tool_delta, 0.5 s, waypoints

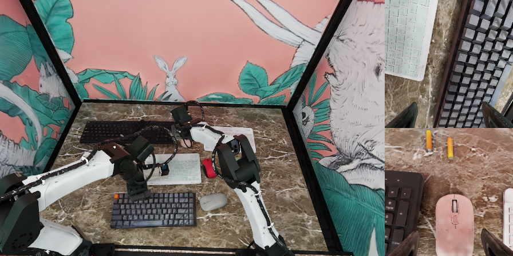R -17 815 641, -7 80 59, 99 1 10, 77. L -158 762 340, 19 98 5, 30 -1 -96, 80. Camera 869, 2 77 63, 100 -2 0

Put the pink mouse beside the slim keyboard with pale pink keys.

R479505527500498499499 L500500500500500500501
